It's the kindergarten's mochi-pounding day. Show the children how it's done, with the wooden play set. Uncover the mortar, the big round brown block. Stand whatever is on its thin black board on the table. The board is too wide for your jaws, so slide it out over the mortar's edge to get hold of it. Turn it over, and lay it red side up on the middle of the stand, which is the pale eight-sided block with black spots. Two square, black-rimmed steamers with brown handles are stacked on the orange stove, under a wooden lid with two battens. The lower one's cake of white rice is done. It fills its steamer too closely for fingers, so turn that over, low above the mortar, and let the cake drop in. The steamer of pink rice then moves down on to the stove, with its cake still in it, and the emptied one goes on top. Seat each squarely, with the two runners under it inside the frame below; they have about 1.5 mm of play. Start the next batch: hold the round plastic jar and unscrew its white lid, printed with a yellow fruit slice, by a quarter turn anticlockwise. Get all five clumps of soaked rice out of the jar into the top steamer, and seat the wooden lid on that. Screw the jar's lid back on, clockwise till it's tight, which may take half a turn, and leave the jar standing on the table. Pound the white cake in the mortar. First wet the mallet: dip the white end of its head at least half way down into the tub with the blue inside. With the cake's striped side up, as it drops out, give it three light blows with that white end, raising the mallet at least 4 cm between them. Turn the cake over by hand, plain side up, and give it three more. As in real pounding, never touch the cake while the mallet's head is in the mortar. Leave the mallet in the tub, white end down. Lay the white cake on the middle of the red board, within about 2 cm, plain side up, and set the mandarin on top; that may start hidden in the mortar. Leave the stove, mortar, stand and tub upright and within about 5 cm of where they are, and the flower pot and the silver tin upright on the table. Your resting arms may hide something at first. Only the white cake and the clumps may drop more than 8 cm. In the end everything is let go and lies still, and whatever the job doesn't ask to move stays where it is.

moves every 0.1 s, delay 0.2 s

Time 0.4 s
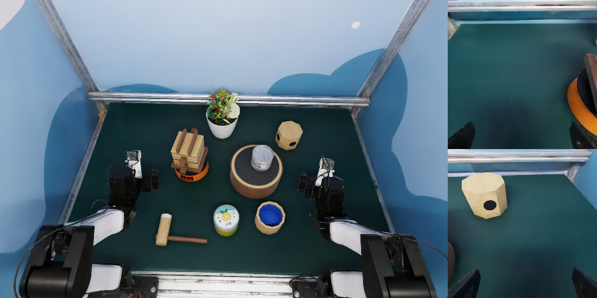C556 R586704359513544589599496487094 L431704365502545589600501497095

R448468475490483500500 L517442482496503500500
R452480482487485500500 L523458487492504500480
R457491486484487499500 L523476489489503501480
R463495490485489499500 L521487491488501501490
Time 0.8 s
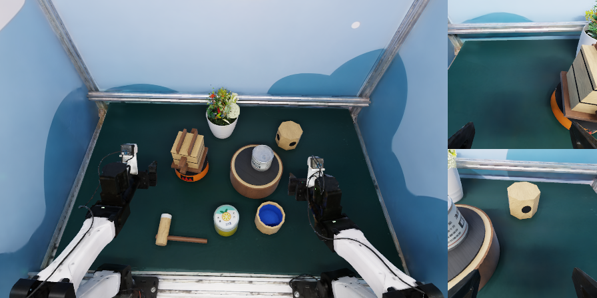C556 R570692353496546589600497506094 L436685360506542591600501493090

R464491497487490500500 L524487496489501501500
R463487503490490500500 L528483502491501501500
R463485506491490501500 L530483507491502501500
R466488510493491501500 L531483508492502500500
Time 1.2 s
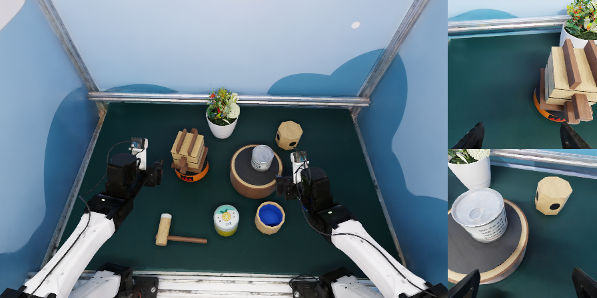C556 R557688352485557581598498520094 L446679358511551585599501487075

R469493514494493501500 L532483509493502500500
R472497515495494501500 L531483509494501500500
R478500515497495501500 L526487512495501500500
R484499513499497501500 L519492514496500500500
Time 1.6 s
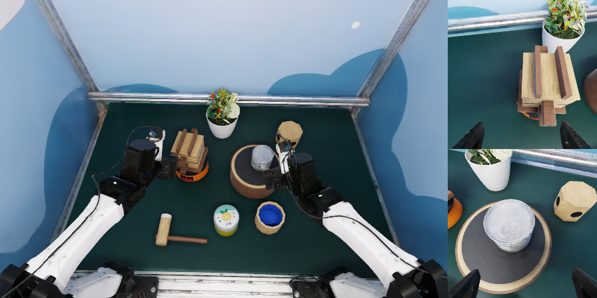C556 R546686356478563575596499529094 L458675360516558579598500480075

R488498512 L514495513497499500500
R489496512502498502500 L512496512
R490493511503499503500 L509493509500499500500
R492489510504499503500 L506492510
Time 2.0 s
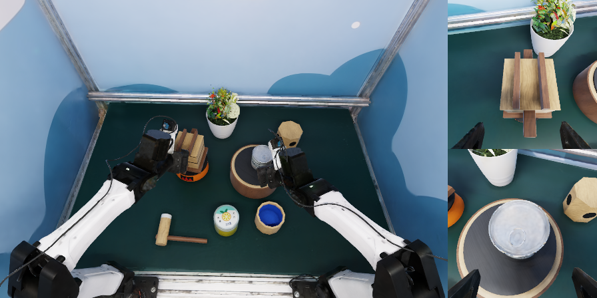C556 R543689359477567571595500531094 L466675364518563575597499477075

R493487509504499503500 L503492511
R493486508504499503500 L503493512
R494487508504499502500 L503494512
R494488507504499502500 L504492513503499499500
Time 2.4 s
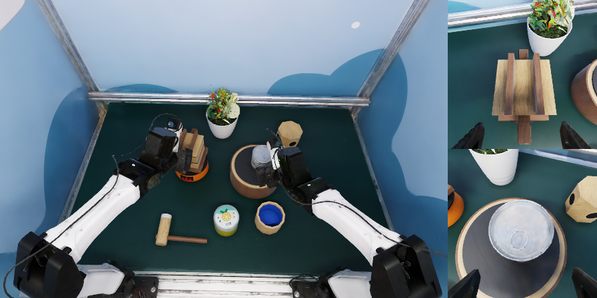C556 R542690360476567570595500532094 L468677365518565574597499476075

R495490506503500502500 L504490514503499498500
R496494503 L504487513504499498500
R498497501 L504485511505499498500
L504485509505499498500
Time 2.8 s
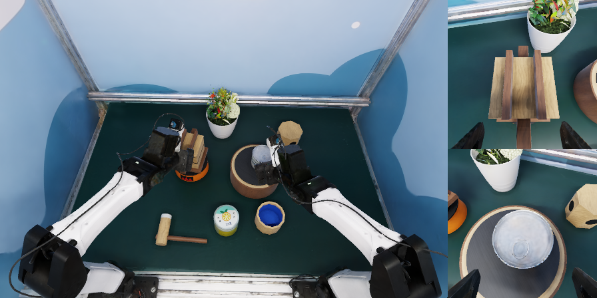C556 R541687362475565572595501532094 L468679366518567572597500476075

L503485509505499498500
L502485509505499498500
L502485509505499498500
L502487507504499498500
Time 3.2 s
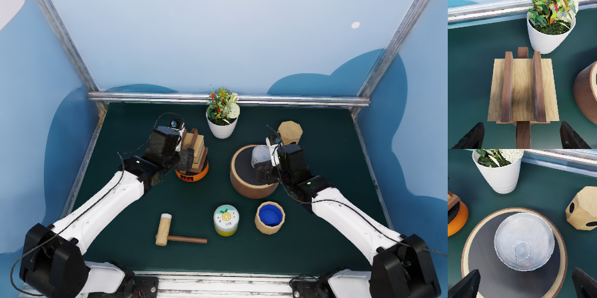C556 R541687362475564572595501532094 L469679367518566573597500476075

L501492505
L500497502
hold
hold
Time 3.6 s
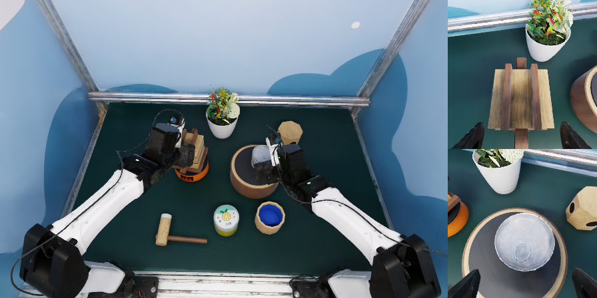C556 R541687362475564572595501532094 L470675369519563575597499477075

hold
hold
R501506507 L499506507
R501510514 L498511515499499500500
R498515520 L500515520
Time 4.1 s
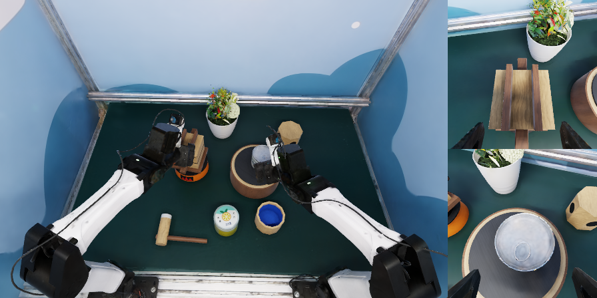C556 R541687362475564572595501532094 L470676369519563575597499477075

R496514521 L501514521
R495510519 L503510518
R495505517504499501500 L505505515
R497500514504499501500 L504501512503502499500
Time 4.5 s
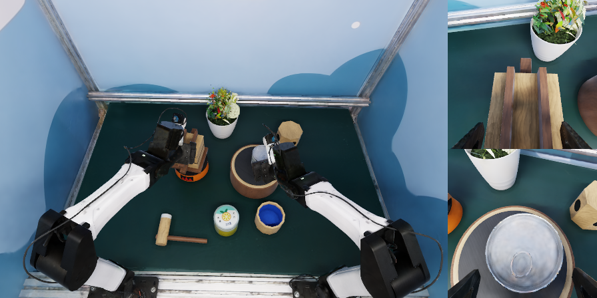C556 R539693366476567570595501532094 L470682374516565574598499479075

R497500512503499501500 L503501509502502499500
R497500511503499500500 L503501508
R497502511 L503502508
R497504510 L504504508
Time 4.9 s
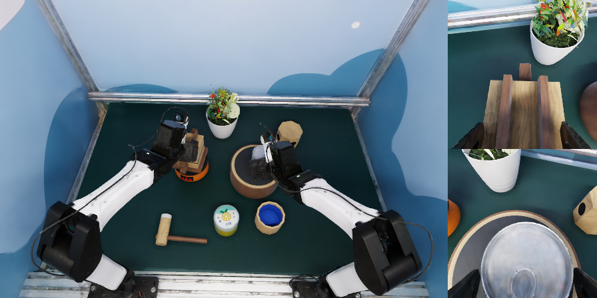C556 R538695369475566571595502532094 L471683377517564575598499479075

R496504509502498500500 L504504508
R497503508 L504503506
R498501506 L503501504
R499499505 L502501502
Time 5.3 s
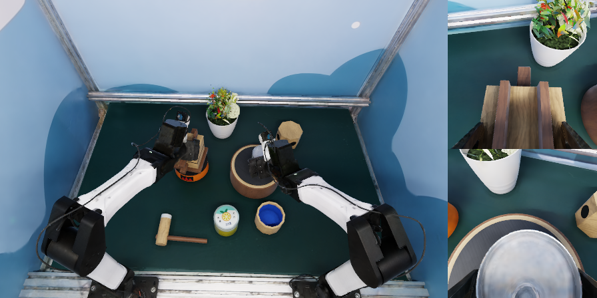C556 R537696371475566571595502532094 L472685380517564575598499479075

R500498504
R500498504
R500499503
R500499503
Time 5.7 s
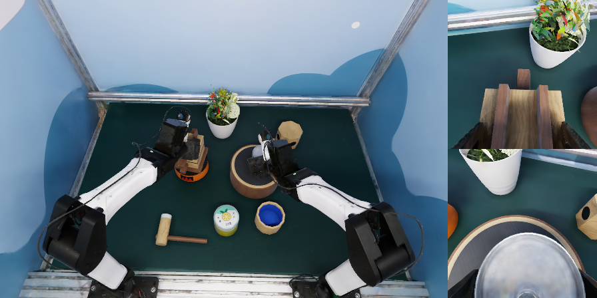C556 R537696372475565572595501532094 L472685380517564575598499479075

R500500502
hold
hold
hold
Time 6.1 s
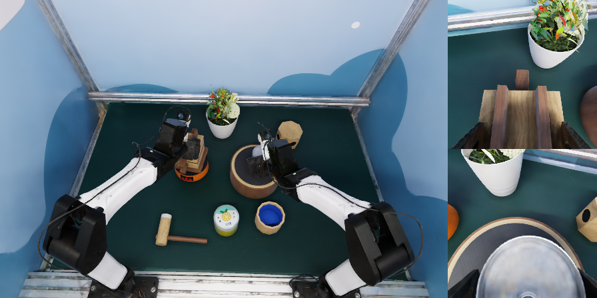C556 R536696372474564572594501533094 L472685380518563575598499478075

R502501500
R502501500
hold
hold
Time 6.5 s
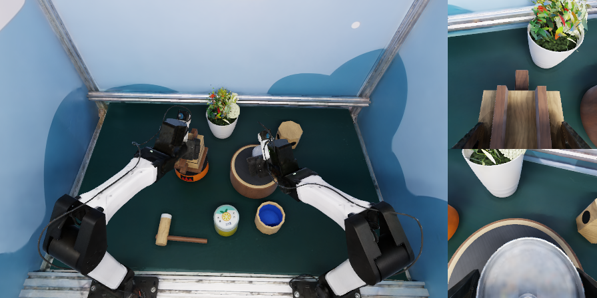C556 R536696373474564572594501533094 L472685380518563575597499478075

hold
hold
R500501499499500500460 L499501500500500501460
R500501499499500500460 L499501500500500501460
R500501499499500500460 L500501499500500500460
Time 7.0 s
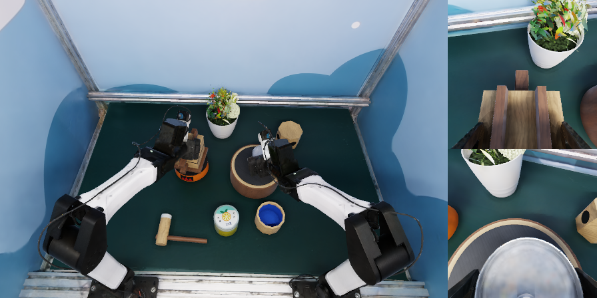C556 R537696373474564572594501533085 L472685380518563575597499478066

R500501499499500500460 L500501498500500500460
R500501499499500500460 L500501499500500500460
R500501499499500500460 L500501499500500500460
hold
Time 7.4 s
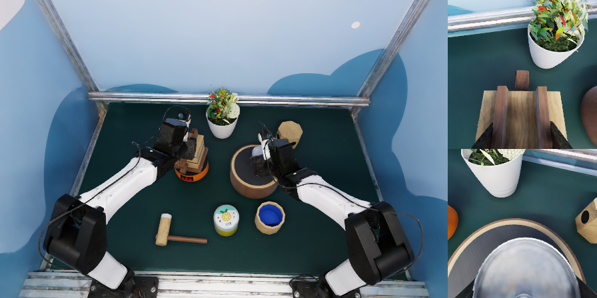C556 R537696373474564572594501533073 L472685381518563575597499478050

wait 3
R501491497 L499491496
R502480496 L498482494499500501490
R501471498 L499474497
R500462501502500501490 L501466499500501500490
R500462502505500501490 L501469500
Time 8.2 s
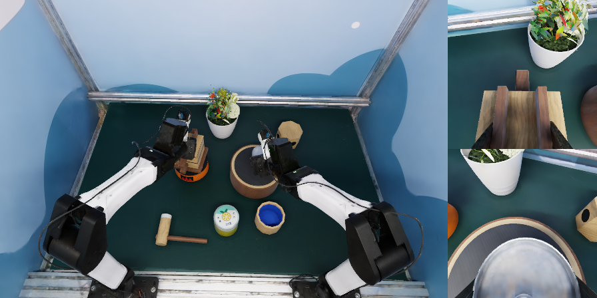C556 R537696372475567570594501533073 L472684380518564575597499478050

R499464504508500503490 L501478499
R500468504509500503490 L499487497
R499470505509500503490 L499487498
R499470506509501503490 L499485499
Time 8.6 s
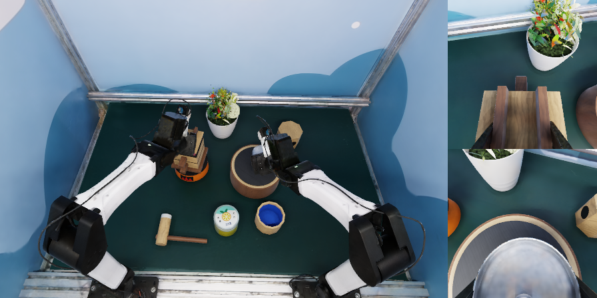C556 R537694371475570567594501534073 L473680381518565574597499477050

R499469507510501504490 L500485500
R498471507509500504490 L500485500503500499490
R498478507507500503490 L500486500503500499490
R498487507505500502490 L499489500
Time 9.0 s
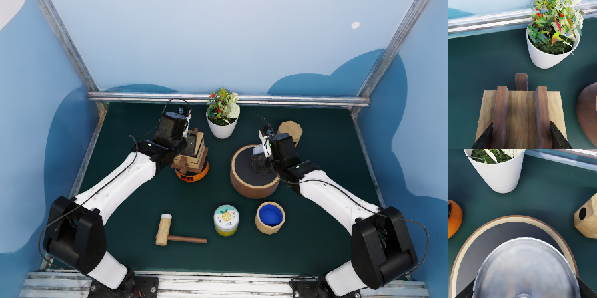C556 R537691371475569568594501534073 L472680380518566573597499477050

R499495505503500501490 L499493500
R499499503 L500498501
hold
R500502501
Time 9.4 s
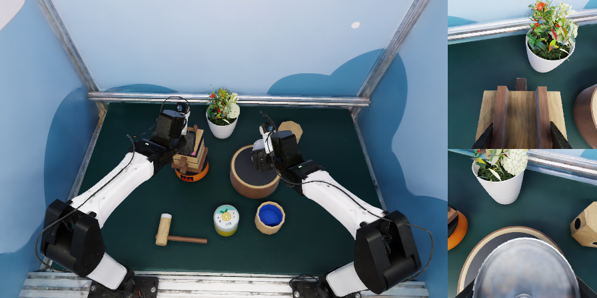C556 R537686372473564572594501534073 L472676380519564575597499477050

R500503500
R500503500
R500503500 L500502500
R501503499
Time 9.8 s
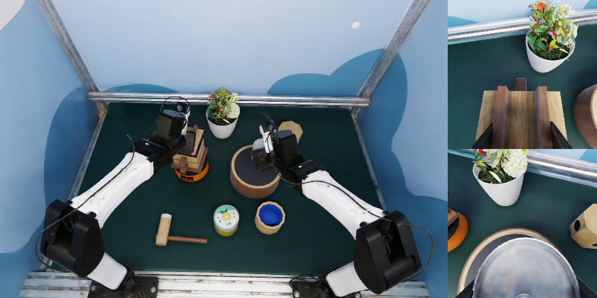C556 R536685373473563572594501534073 L472676380519564575597499477050

R500503499
R500503500
R500503500
R500503500
R500503500
R500503499
R500503500
R500503500
R512503504499501499490 L488506492498502500490
R523502509499503499490 L476510484497504501490
R522502508 L477511483497504501490
R526504510 L475505478498506501490
R527505512498501500490 L476499476500509500490
R532506514498501500490 L470499471499511500490
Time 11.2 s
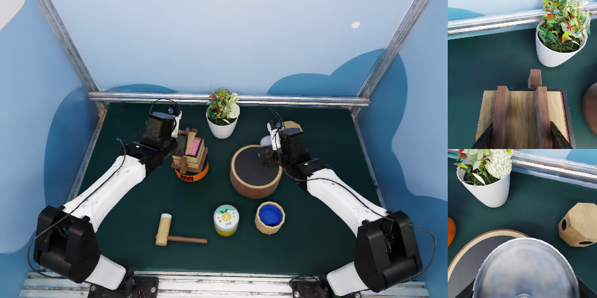C556 R544685376477563574596500529073 L465678378518565574597500477050

R523505511 L478501478499509500490
R523500511499500500490 L481502478499510500490
R524496513500499501490 L481506475498512500490
R529495516500500501490 L475509470496513499490
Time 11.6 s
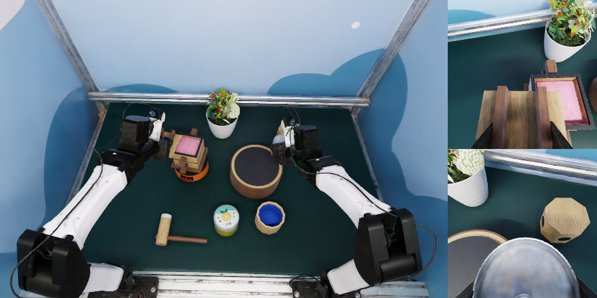C556 R555688379481565574597500525073 L454674373521563575596500473050

R537498517499502500490 L472509469497512499490
R537500516499501500490 L478512470498513499490
R533502514498500501490 L485518469497514499490
R533502513498500501490 L488524471498514499490
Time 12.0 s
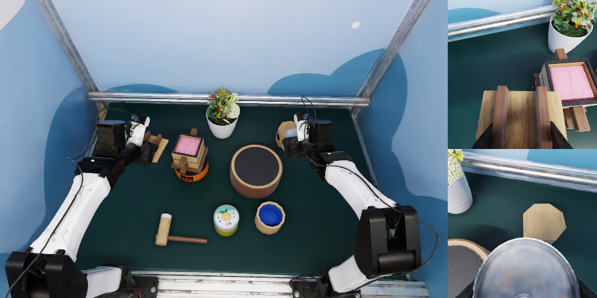C556 R567686385484564576598500521073 L442673367525563573595500468050

R533501513 L491526474499513499490
R532501514498499501490 L493528476500512499490
R531503515497500501490 L497532478501511498490
R528507515497500502490 L500537479502510498490
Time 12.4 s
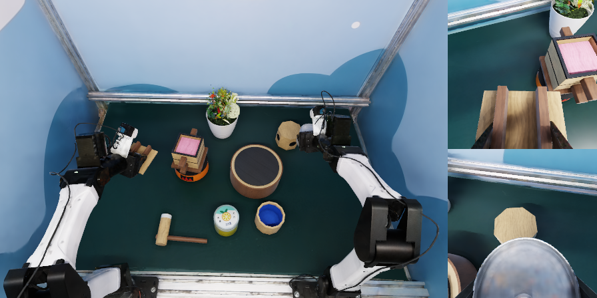C556 R581686390488563576599499516073 L434679360529565571592500462050

R525509514497499502490 L502538481502509498490
R521513514498499502490 L503538483502508498490
R518514516 L502537486503507498490
R516514519500498501490 L502539486503506498490
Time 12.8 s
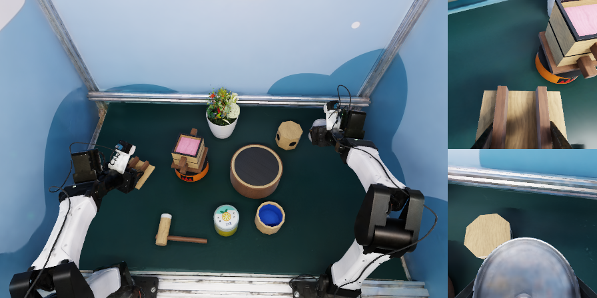C556 R593687396491564577599499512073 L431691353533566567591498458050

R510508517 L504529489504505498490
R509513519502498501490 L504530489504505498490
R508518523502499502490 L503532489504506498490
R508521525503499502490 L502535488503505498490
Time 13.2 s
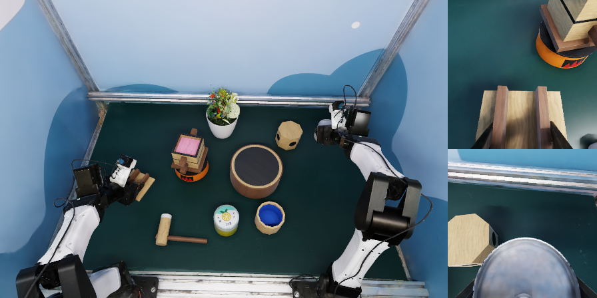C556 R600693401492565575599499510073 L429703349533566567590498456050

R508528524 L503537489502505498490
R506528522 L505533492503505498490
R504524523502499501490 L505529494504505498490
R500512517503498501490 L506519496504505498490
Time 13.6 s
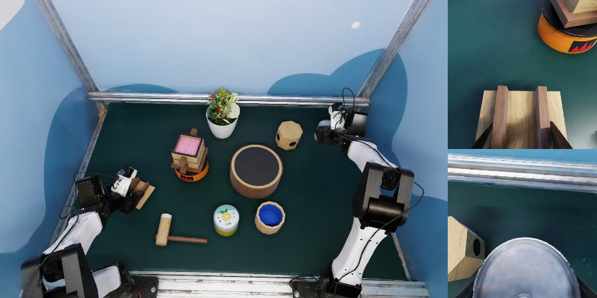C556 R604702407493565575600500509073 L427713345534566567590499456050

R499509513503498501490 L507512498504505498490
R498508510503498501490 L507508499504505497490
R499511511502498501490 L508511497502504497490
R498514509 L509514493500504496490
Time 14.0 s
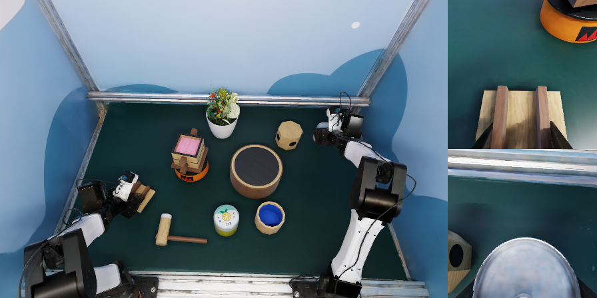C556 R606709411493565575600500509073 L426718345534565568589501455050

R498512507 L510513492500504496490
R497507505 L510510493500504496490
R497504505 L510508492499503496490
R497503504 L510507492499503496490
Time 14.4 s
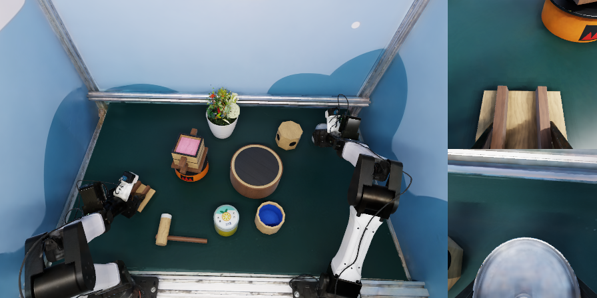C556 R606714413493566575600500509073 L426720346534564569589502454050

R497506504 L510508491499503496490
R497509502 L510508491499503496490
R496509501 L509507492498503496490
R496508500 L506504496499502497490
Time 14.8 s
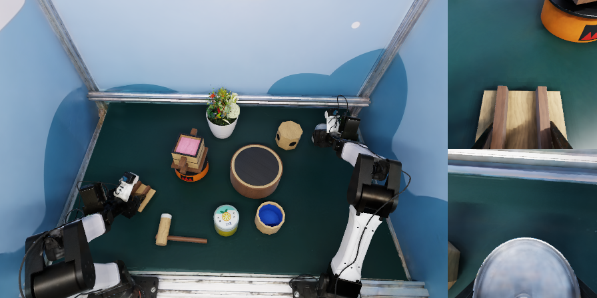C556 R606715414494564576600499509073 L426721346535563570589502454050

R496506499 L503501498
R496505499 L502501499
R496506498
R496506498
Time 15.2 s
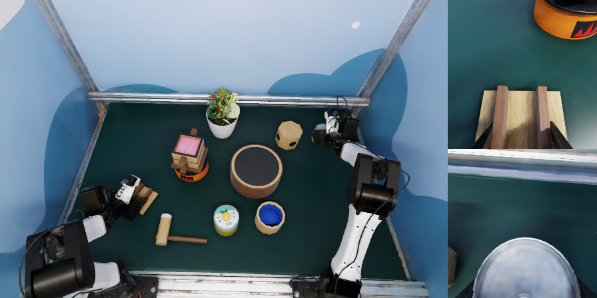C556 R607716415494564577600499509073 L428722344538563568588499452050

R496506498
R497505498
R498504498
R499503498
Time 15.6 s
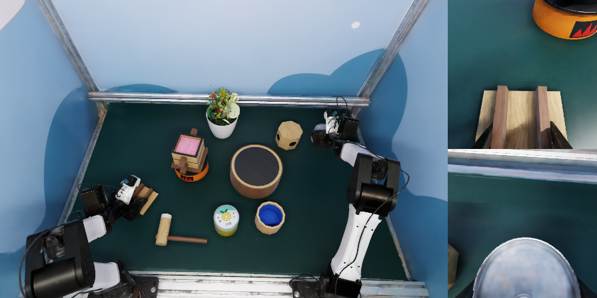C556 R606717415492564577599500510073 L428722344538562568588499452050

R499502499
R500502498
R500502499
R500502499
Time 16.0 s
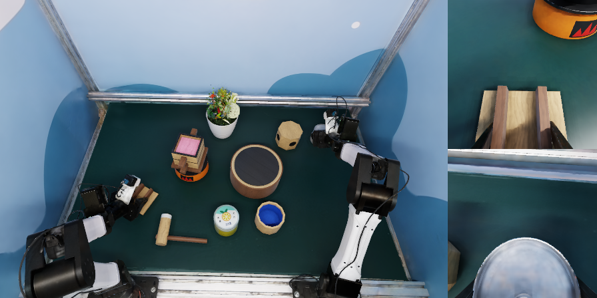C556 R606717415491564576599501511073 L428722344538562568588499452050

R500502499
R500502499
R500502499
R500502499
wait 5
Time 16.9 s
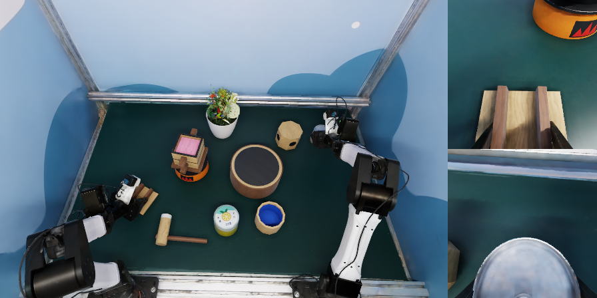C556 R606717414491564576599501511073 L428722344538562568588499452050

hold
R500502500 L499502500
R500502500 L499503500
R500503500 L499503500
R500502500500501500522 L499501500500500500526
R501501500500501500522 L500501499500500500526
R500501500500501500519 L500501499500500500523
R500505497
